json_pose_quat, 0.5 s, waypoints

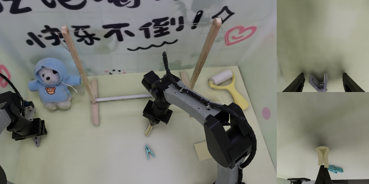R 276 -84 44, -24 22 -94, -51 -86 -7, 1. L 273 395 15, -1 -1 -100, 13 -99 1, 66. Camera 32 -18 852, 43 -2 -90, -7 -100 -1
{"right": {"position": [0.276, -0.084, 0.044], "rotation": [0.078, -0.953, 0.254, 0.147], "gripper": 0.001}, "left": {"position": [0.273, 0.395, 0.015], "rotation": [0.004, 0.998, 0.067, -0.007], "gripper": 0.066}}

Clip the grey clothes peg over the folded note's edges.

{"right": {"position": [0.272, -0.087, 0.034], "rotation": [0.062, -0.951, 0.256, 0.159], "gripper": 0.000}, "left": {"rotation": [0.005, 0.998, 0.061, -0.006], "gripper": 0.067}}
